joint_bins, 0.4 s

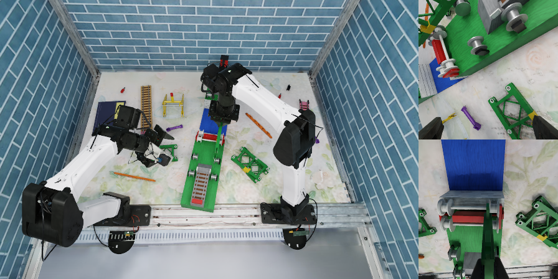R joints 39 114 113 -85 -1 50, 297 -55 182, 2 5 -100, -19 -98 -5, 11. L joints -15 65 43 -44 33 111, 214 153 140, 19 -61 -77, -67 49 -56, 92. Camera -171 13 890, 49 -3 -87, -1 -100 2

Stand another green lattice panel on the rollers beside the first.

128 129 129 127 128 128 0 131 146 140 117 98 95 254
